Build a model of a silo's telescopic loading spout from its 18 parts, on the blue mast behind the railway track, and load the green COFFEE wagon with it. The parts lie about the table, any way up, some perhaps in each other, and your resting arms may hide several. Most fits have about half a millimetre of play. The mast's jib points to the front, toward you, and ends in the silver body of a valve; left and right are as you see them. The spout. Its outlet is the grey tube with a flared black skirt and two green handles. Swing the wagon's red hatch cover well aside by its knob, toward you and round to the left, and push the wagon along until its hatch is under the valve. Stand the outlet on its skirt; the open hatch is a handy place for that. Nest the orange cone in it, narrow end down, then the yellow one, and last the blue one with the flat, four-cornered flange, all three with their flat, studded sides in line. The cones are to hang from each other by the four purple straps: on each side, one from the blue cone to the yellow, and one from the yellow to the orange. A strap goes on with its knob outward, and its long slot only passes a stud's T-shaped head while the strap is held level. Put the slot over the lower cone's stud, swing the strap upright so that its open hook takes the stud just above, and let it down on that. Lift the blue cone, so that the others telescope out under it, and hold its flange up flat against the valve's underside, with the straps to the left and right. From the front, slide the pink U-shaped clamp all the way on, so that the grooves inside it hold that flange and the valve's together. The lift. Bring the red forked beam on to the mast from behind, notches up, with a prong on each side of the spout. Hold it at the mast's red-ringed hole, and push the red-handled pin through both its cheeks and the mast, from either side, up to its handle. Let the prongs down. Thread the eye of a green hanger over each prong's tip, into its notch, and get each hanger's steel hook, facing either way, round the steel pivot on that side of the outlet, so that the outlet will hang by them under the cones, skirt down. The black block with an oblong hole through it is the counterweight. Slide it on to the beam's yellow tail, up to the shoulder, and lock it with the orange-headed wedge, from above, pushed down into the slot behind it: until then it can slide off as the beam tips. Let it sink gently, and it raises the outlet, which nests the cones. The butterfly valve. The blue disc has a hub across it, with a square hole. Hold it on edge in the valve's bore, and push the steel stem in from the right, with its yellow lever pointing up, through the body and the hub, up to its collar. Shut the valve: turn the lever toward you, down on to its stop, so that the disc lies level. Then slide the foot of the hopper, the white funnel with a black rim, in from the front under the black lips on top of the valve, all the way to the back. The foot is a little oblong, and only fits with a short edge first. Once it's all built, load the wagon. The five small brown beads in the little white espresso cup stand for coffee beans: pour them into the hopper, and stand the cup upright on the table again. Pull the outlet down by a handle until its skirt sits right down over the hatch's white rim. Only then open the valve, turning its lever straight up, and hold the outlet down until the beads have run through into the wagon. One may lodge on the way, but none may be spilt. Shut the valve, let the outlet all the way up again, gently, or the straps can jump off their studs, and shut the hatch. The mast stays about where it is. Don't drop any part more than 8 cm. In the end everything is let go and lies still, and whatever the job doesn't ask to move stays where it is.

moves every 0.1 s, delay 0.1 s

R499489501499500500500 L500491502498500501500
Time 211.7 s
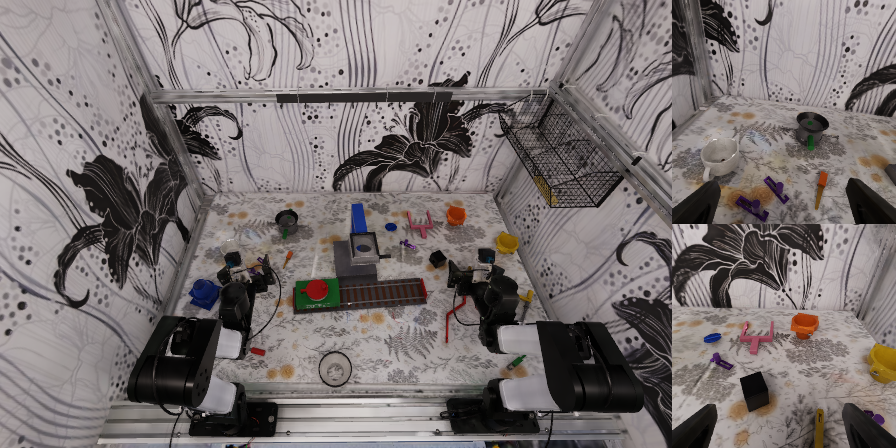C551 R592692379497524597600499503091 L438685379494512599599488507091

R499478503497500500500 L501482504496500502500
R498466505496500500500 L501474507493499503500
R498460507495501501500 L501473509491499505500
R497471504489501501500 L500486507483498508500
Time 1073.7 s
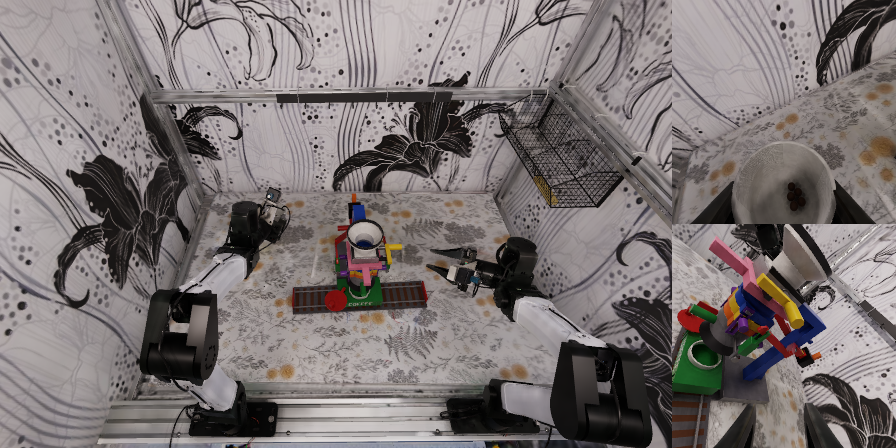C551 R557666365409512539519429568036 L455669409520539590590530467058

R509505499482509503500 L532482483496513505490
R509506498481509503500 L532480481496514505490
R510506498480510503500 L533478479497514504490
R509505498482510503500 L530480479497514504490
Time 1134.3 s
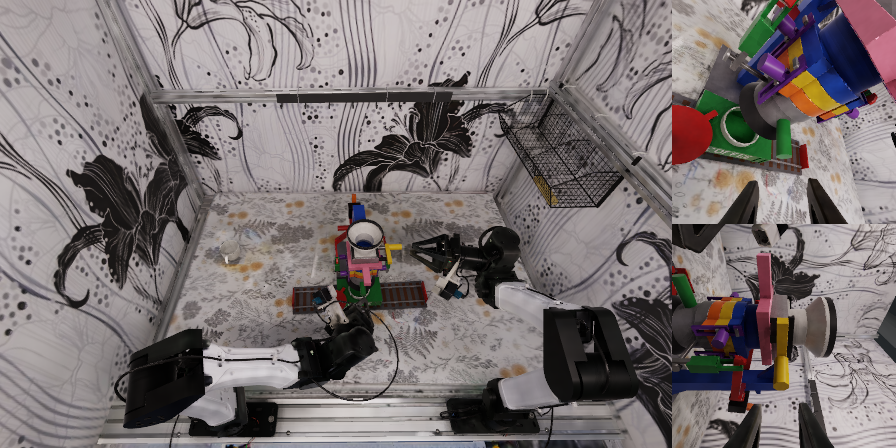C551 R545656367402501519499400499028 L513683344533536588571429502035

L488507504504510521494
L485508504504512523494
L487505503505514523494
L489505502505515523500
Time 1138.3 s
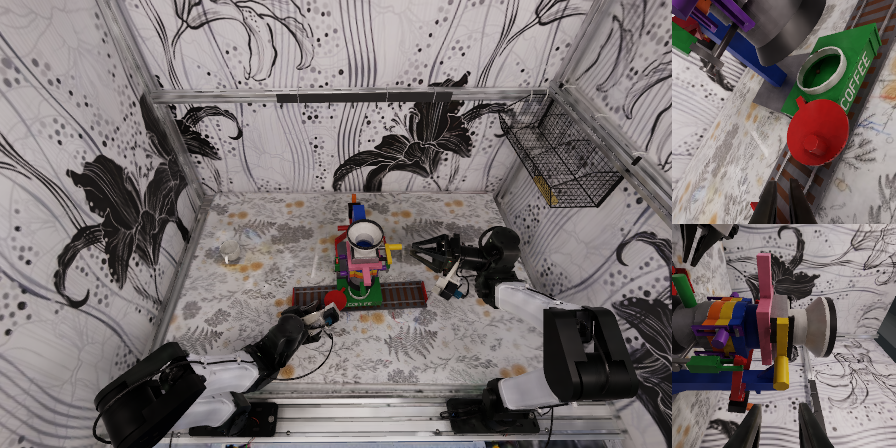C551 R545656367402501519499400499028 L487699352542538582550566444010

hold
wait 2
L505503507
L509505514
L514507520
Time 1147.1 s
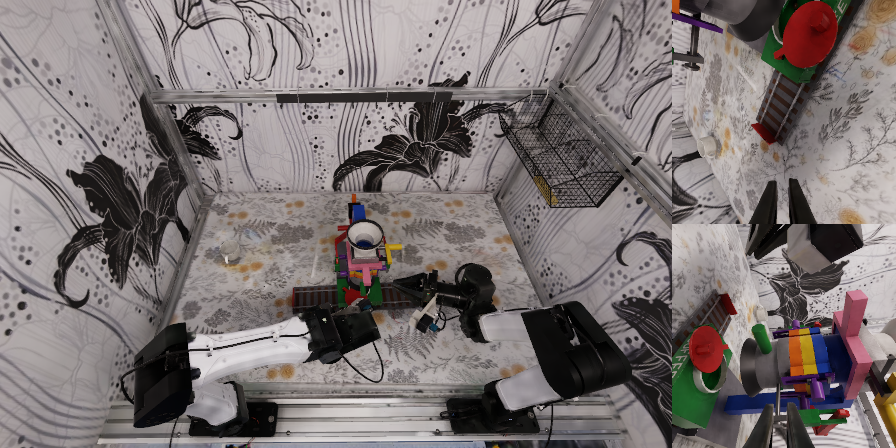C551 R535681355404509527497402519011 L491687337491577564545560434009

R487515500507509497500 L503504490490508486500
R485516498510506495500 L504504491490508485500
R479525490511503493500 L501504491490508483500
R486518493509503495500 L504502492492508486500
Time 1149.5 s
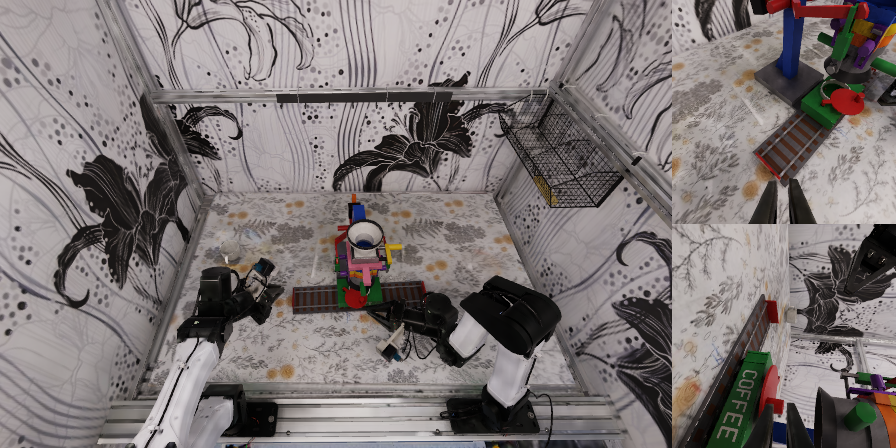C551 R520701348408521533480402506011 L463680353559552562573497432009

L504488496510508494500
L507488496510509495500
L509490495509509496500
L510491494508509497500
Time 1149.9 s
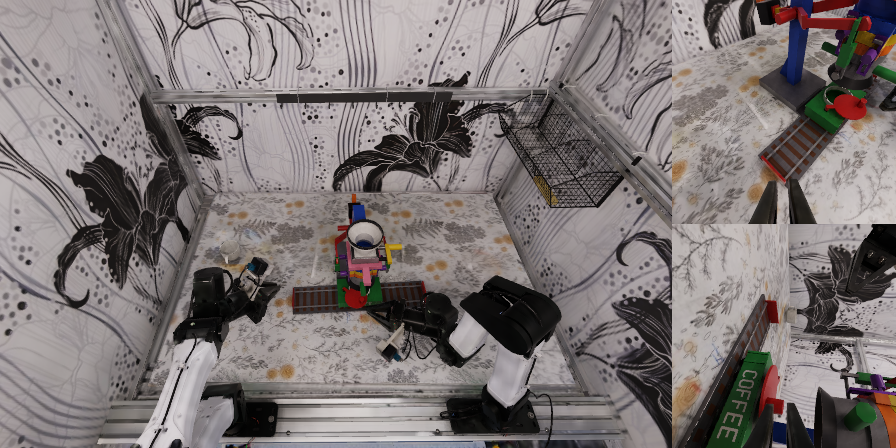C551 R520701348408521533480402506011 L461679354560548563574497432009

L510492494507509497500
L510493494507508497500
L510493494507508497500
L509493495506507498500
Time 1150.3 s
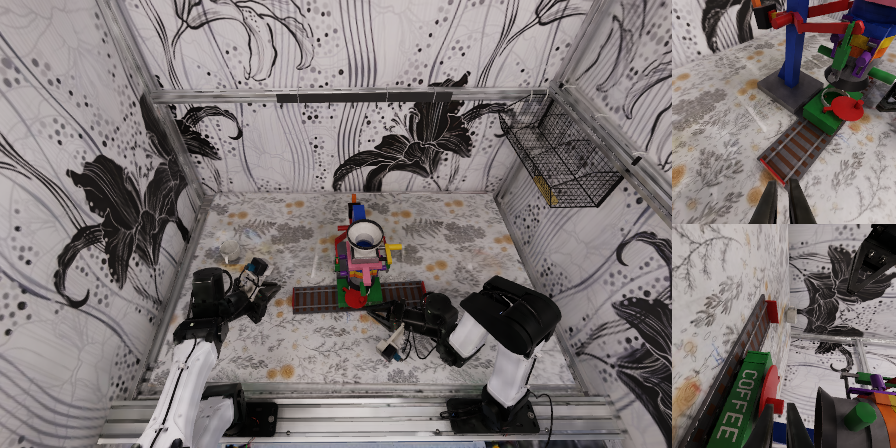C551 R520701348408521533480402506011 L462679353562547563572497431009

L507492496505506498500
L505494498503504499500
L503498498
L501500499
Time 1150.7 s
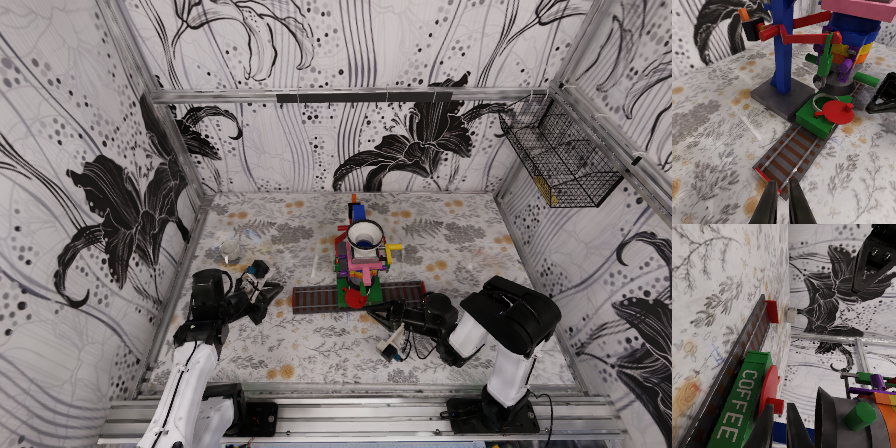C551 R520701348408521533481402507011 L464677352566543562568500427009

hold
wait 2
R493502502500500500495
R486503504500500500495
R480504506
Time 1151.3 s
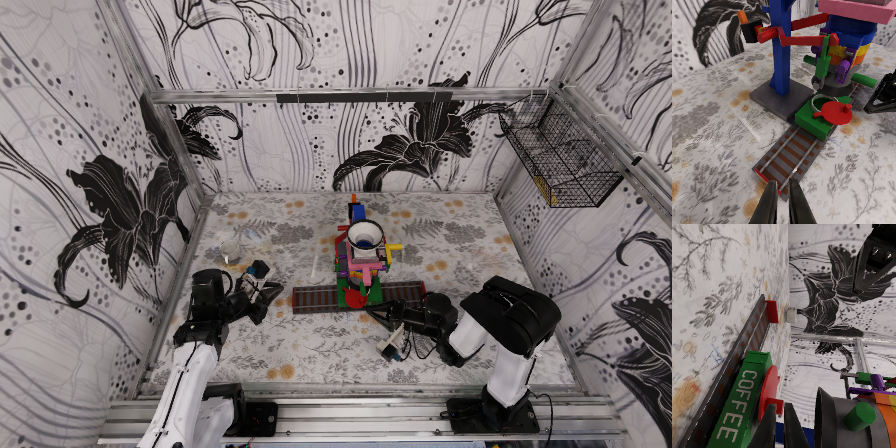C551 R519700348408520533481402506005 L464677352567542561568500426009

R478507507
R484509508499501499496
R489510508
R496510509498502498500
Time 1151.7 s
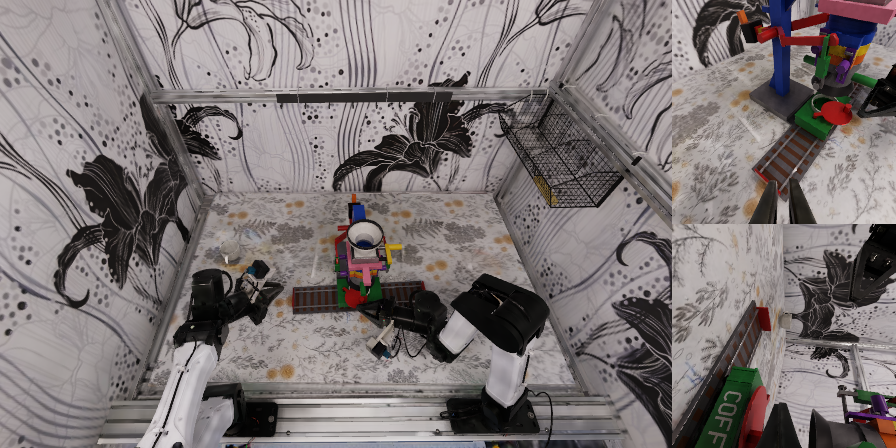C551 R513699349407518532482402504000 L464677352567542561568500426009

R499509509
R502509509
R505509511
R507510512
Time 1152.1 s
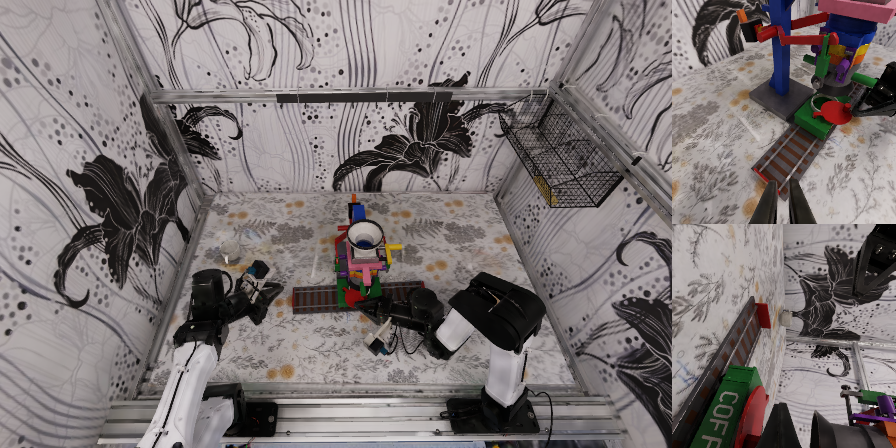C551 R512700352407518533482402505000 L464677352567543561568500426009

R507509511
R505509510
R504509509499498498500
R504510510499498498500
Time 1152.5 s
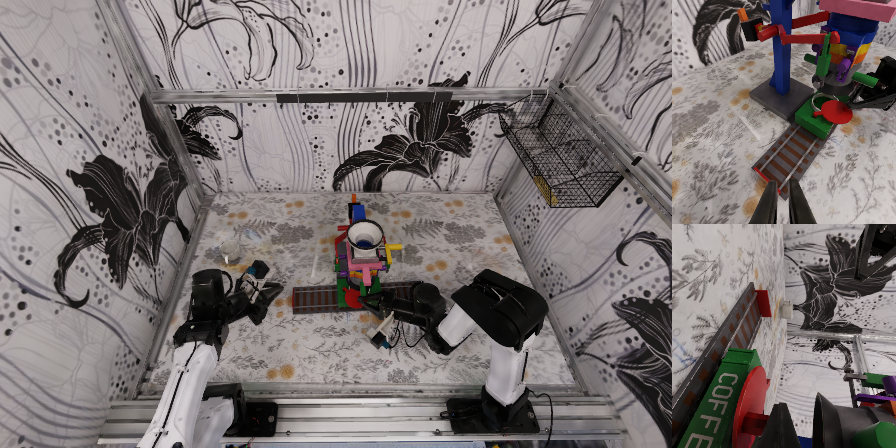C551 R514699356408518535483402506000 L464677352566543561568500427009

R504510510499498497500
R503510510499498497500
R502510509500498498500
R501510505500498498500
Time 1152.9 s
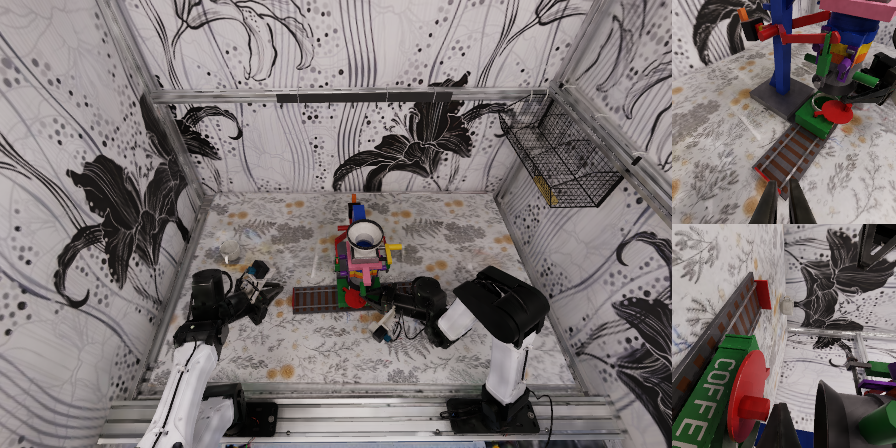C551 R516699360408519535482402506000 L464677352566543561568500427009

R501511504499498498500
R500509505499498498500
R500508507
R500509507
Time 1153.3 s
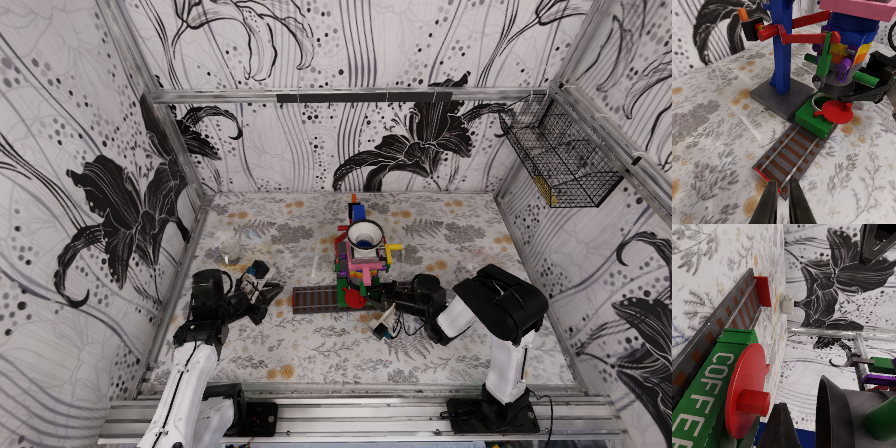C551 R516700362408518534482402505000 L464677352566543561568500427009

R501510505
R501511505499499498500
R501511504
R500511502
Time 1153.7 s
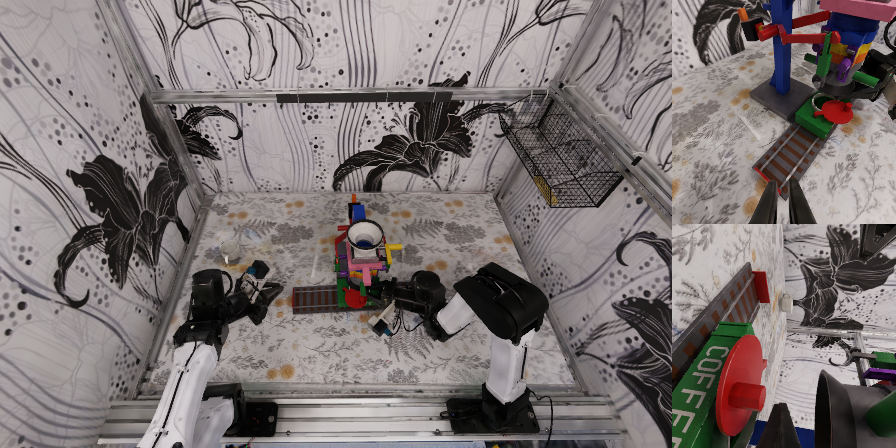C551 R516699363408518534482402506000 L464677352566543561568500427009

R500509501
R500508501
R500508501
R500508501
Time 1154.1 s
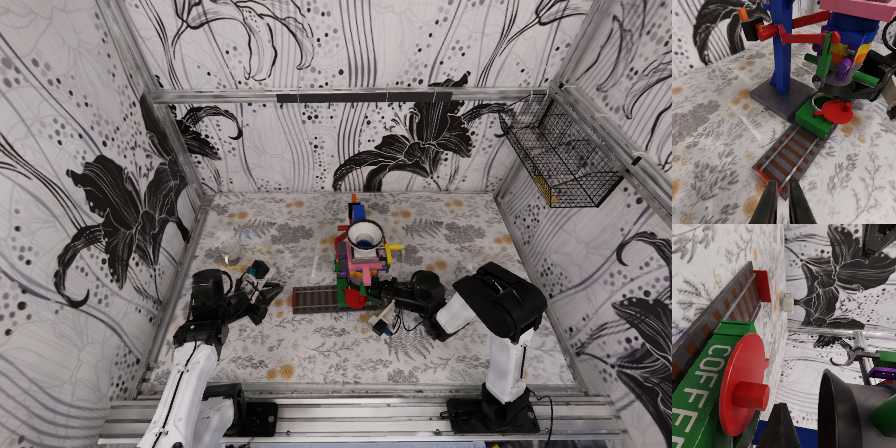C551 R516700364408519534482402506000 L464677352566543561568500427009

R501508500
R501505500
R500502500
hold
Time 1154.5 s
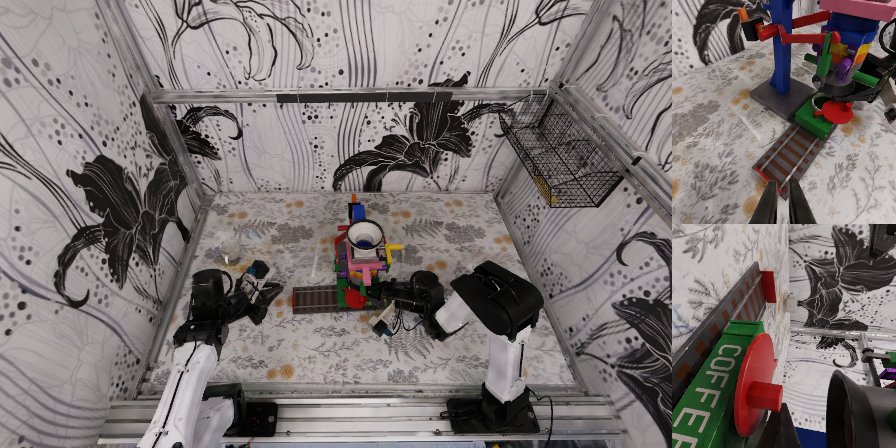C551 R516702364408520533481402506000 L464677352566543561568500427009

hold
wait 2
R500495499
R500490499
R498488494
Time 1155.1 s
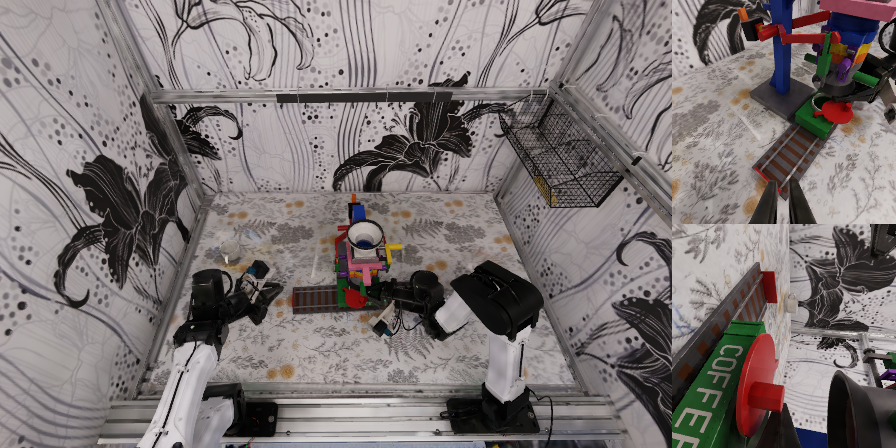C551 R516702364408521533480402507000 L464677352566543561568500427009

R496485488
R495487482501500501500
R494494475
R494496474
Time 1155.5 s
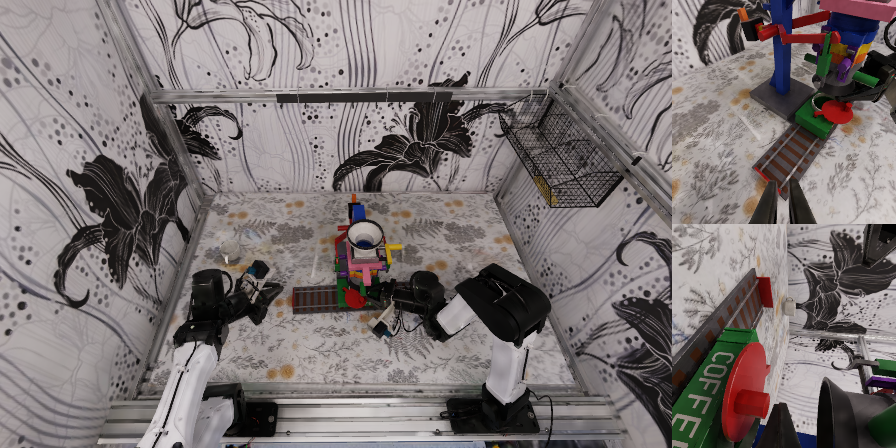C551 R515700361408521532480402506000 L464677352566543561568500427009

R495495477499502501500
R497495483499503501500
R499497487499503501500
R499498489499503501500
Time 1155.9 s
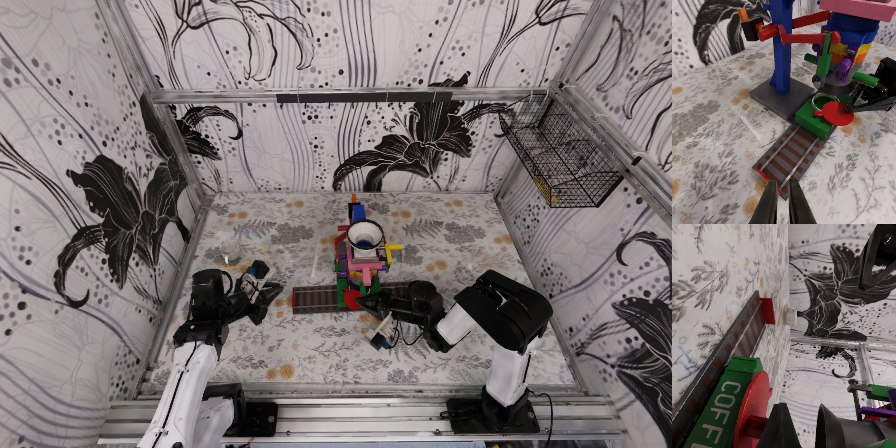C551 R513700354407522531479402506000 L464677352566543561568500427009

R500498490499502501500
R500501492
R501504495
R501505496
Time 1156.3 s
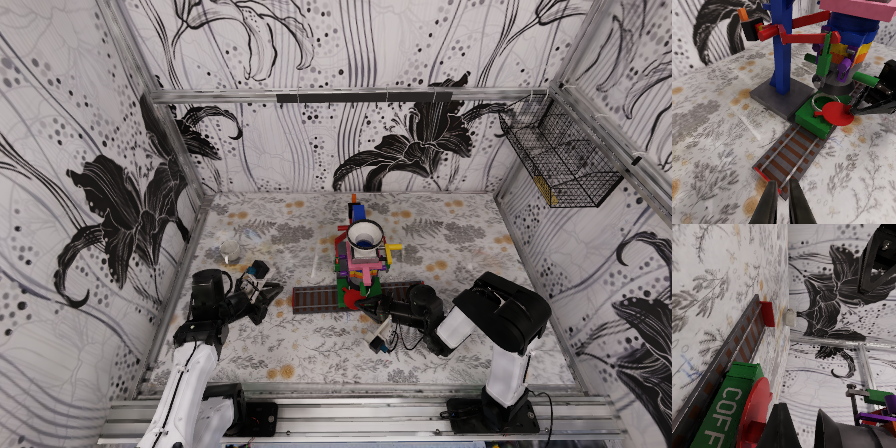C551 R512700352408521532480402506000 L464677352566543561568500427009

R501507496
R502509496497502500500
R502510495497502500500
R502511495496502499500
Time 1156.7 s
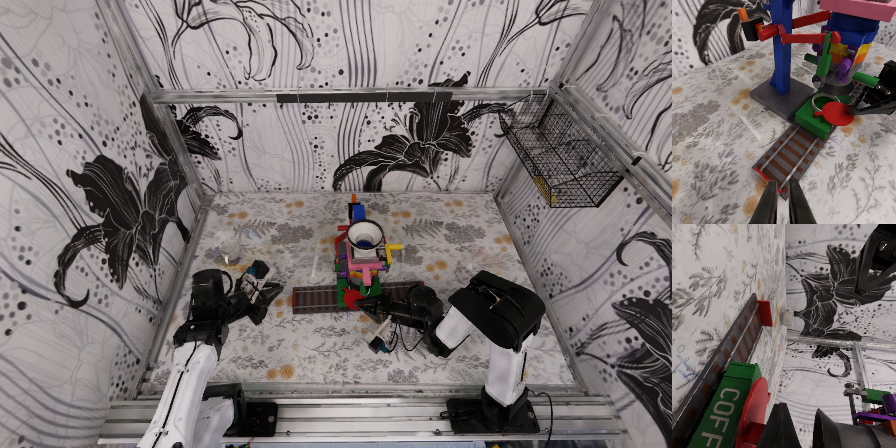C551 R512700353407519532482402504000 L464677352566543561568500427009

R502511494496501499500
R502511494495501498500
R502511494495501498500
R502511494494501498500
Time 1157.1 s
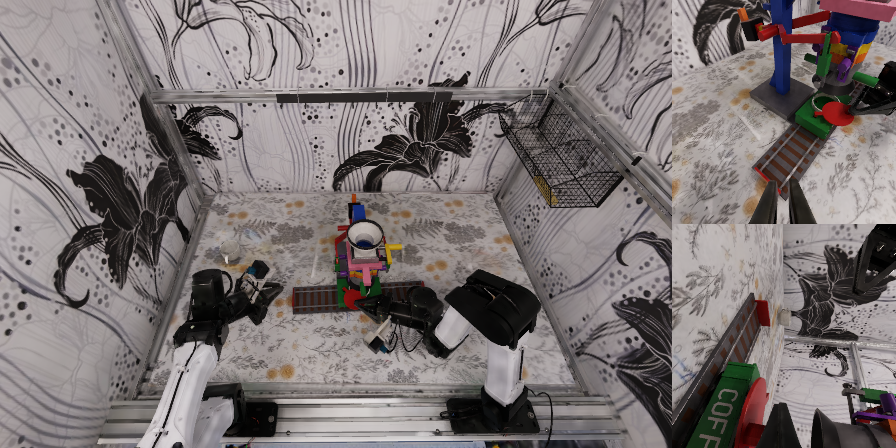C551 R512700353407517532483402502000 L464677352566543561568500427009

R503511494494501498500
R503511494495501498500
R503511495495501497500
R502510496496501497500
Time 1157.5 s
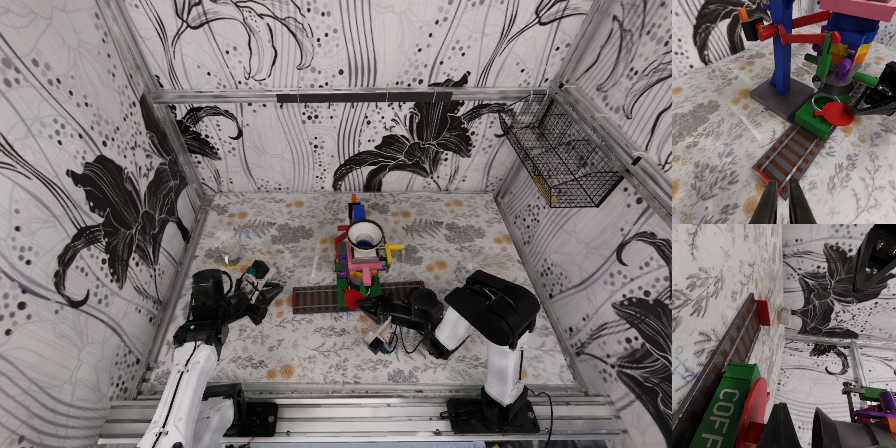C551 R512700352407517533483401504000 L464677352566543561568500427009

R502510498496500497500
R502509498496500497500
R502509498496500497500
R502509498497500498500
R502509498497500498500
R502508498497500498500
R501508498497500498500
R501508498497500498500
R501508498497500498500
R501508498497500498500
R501508498497500498500
R501505498
R501503499498500499500
R500500499499500499500
R500497499500500500500
R499497497499500499500
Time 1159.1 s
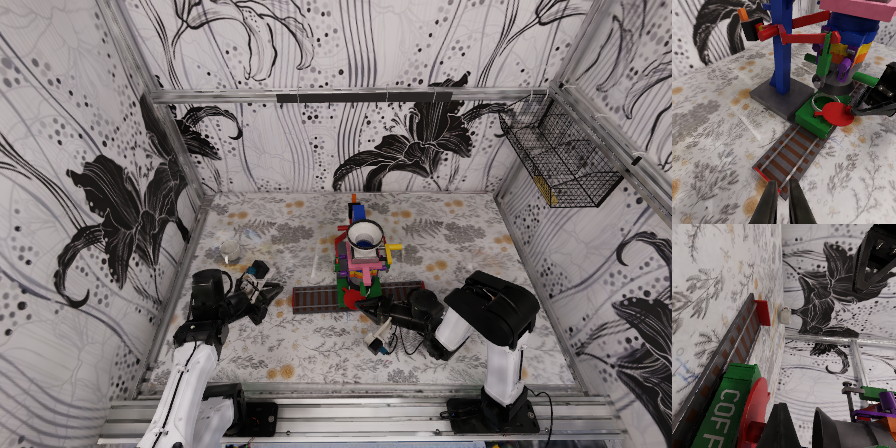C551 R512700352407517534483401504000 L464677352566543561568500427009

R498497494499500498500
R496497492498500498500
R495497490498499498500
R496498493
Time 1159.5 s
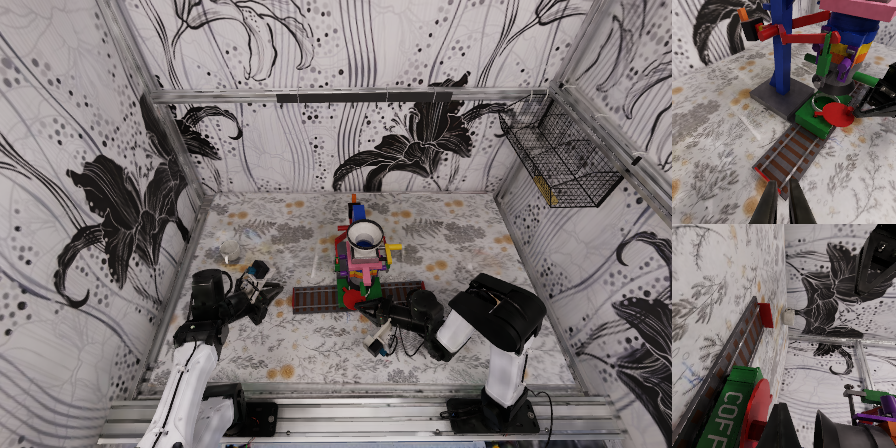C551 R512702350408522533480402509000 L464677352566543561568500427009

R496488501504500503500
R496484505506500504500
R492473509511500508500
R490467512514500511500
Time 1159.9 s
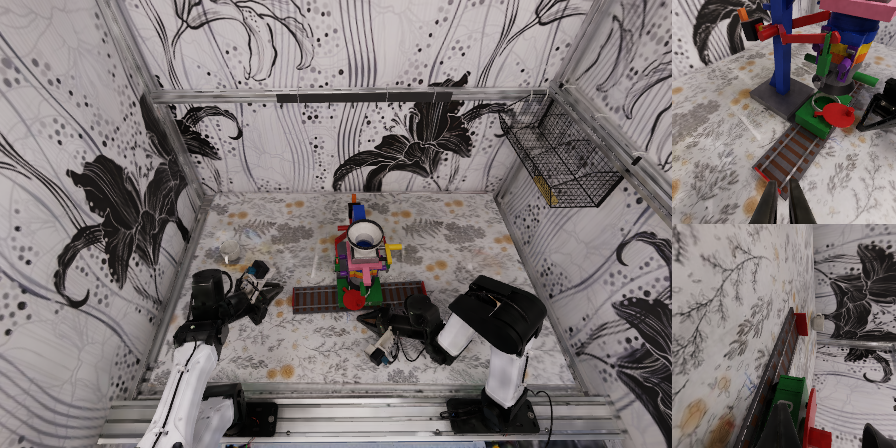C551 R514710346411534529471407520000 L464677352566543561568500427009

R489465513515500512500
R489464513516500512500
R488459514517500513500
R487458515518500514500
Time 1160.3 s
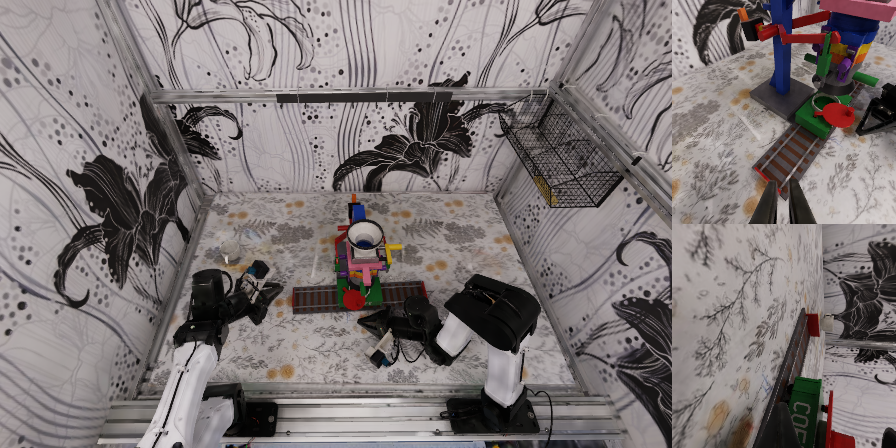C551 R514714345412538528468408523000 L464677352566543561568500427009

R487458515518500514500
R487458514518500514500
R487455515518500514500
R487453515518500514500
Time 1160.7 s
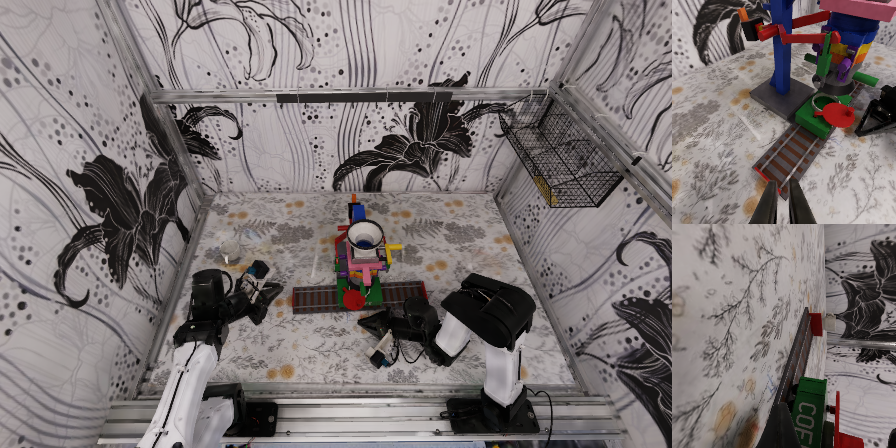C551 R514715345412538528468408523000 L464677352566543561568500427009

R487454514518500514500
R487454514518500514500
R488456514517500514500
R489459513516500512500
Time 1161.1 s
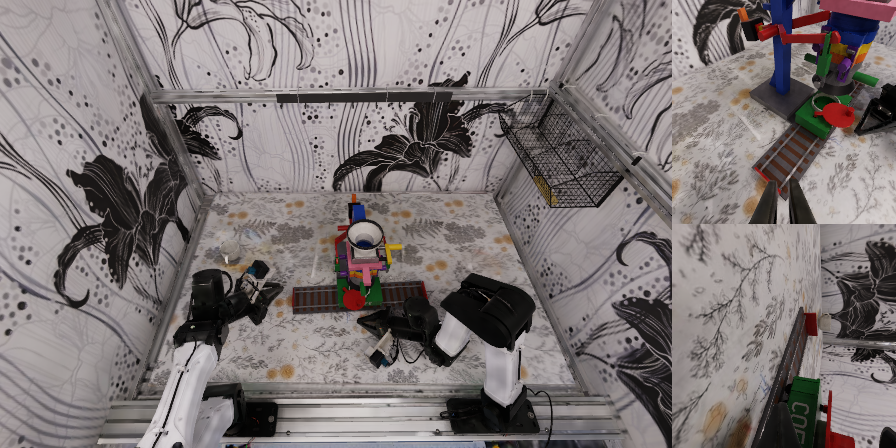C551 R514713346411535529470407521000 L464677352566543561568500427009

R491464511514500511500
R494471507511500509500
R496478505509499506500
R497484503506499504500
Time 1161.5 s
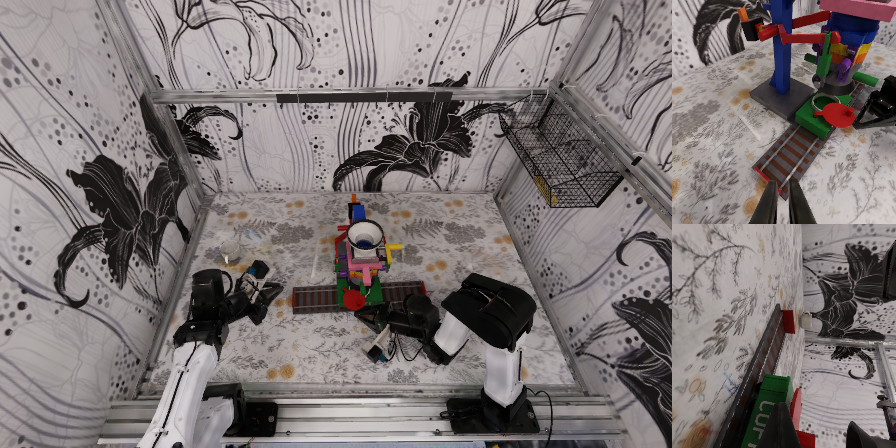C551 R512707348409527532476404513000 L464677352566543561568500427009

R498489502504499503500
R498489502504500503500
R498489502504500503500
R498489502504500503500
R498489502504500503500
R498489502503500503500
R498490502503500503500
R498490502503500503500
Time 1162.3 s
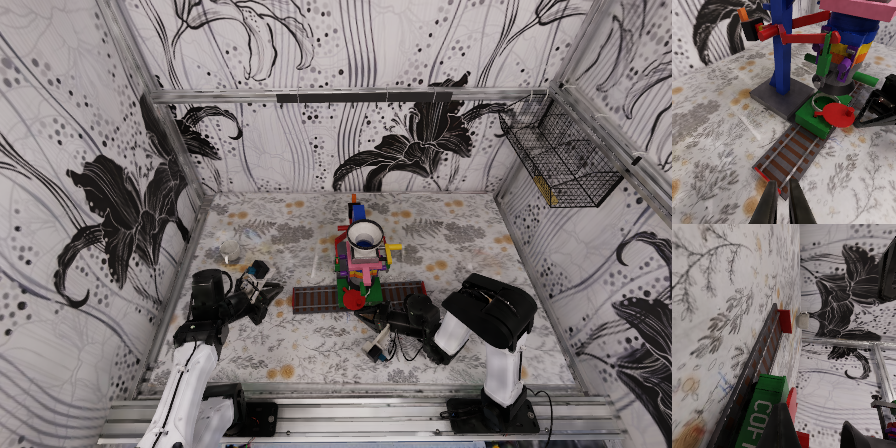C551 R512706348409526532476404512000 L464677352566543561568500427009

R498490502503500503500
R498490502503500503500
R498490502503500503500
R498490502503500503500
R498490502503500503500
R498491502503500503500
R498491502503500503500
R498491502503500503500
R498491502503500503500
R498491502503500503500
R498491502503500503500
R498491502503500503500
R498491502503500503500
R495492502504502504500
R493493502505505505500
R491492505506505505500
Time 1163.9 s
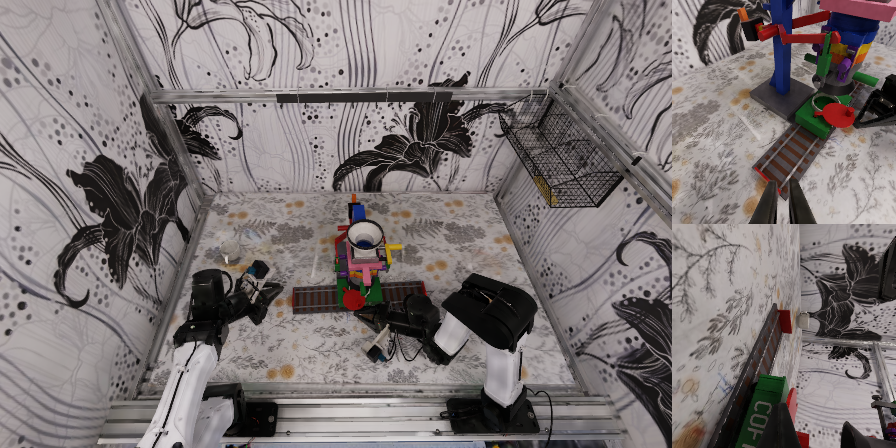C551 R511706348409526533477404512000 L464677352566543561568500427009

R492492509506504505500
R494492513506503505500
R495492517506503505500
R497492519506503505500
